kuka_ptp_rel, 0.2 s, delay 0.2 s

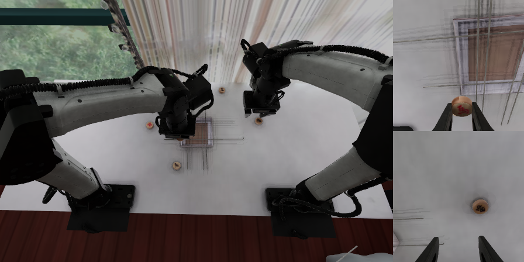R joints 25 100 71 -64 -1 25, 270 -181 71, -4 0 -100, 1 -100 0, 48. L joints -52 100 71 -62 0 -51, 187 68 67, -1 1 -100, -3 -100 -1, 23. Camera -38 2 614, 41 2 -91, 2 -100 -1

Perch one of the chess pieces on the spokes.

R: PTP_REL {A1 -1.03, A2 0.95, A3 -2.18, A4 3.03, A5 -0.06, A6 -1.07}
R: GRIP(47.6)
L: PTP_REL {A1 -0.44, A2 1.47, A3 0.25, A4 0.98, A5 -0.27, A6 -0.84}
L: GRIP(17.3)
